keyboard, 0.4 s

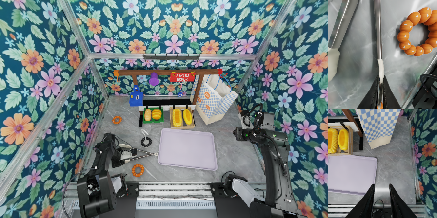R 406 645 358, -1 83 56, 100 1 0, 33. L -247 862 275, 16 99 5, 26 0 -96, 10. Camera 901, 1 78 63, 100 -1 0

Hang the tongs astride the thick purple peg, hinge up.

R> x1 L> a4 r20 x10
